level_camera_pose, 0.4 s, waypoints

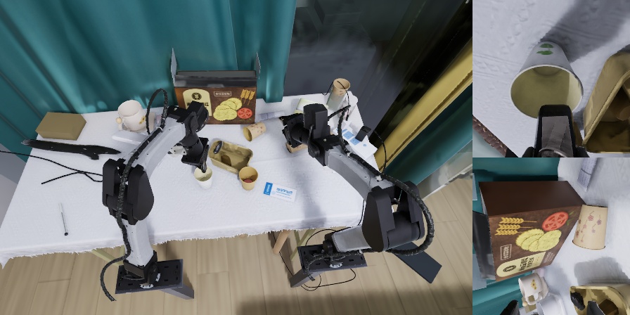R 151 699 577, -40 52 76, 28 85 -44, 47. L -136 768 464, 15 99 -1, 25 -3 97, 30. Camera 914, -2 84 53, 100 2 0
R538675394460552576528585456047 L466692366515599499525497597030

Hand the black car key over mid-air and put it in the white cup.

R538675394460552576528585456048 L466703366516599500525496597025
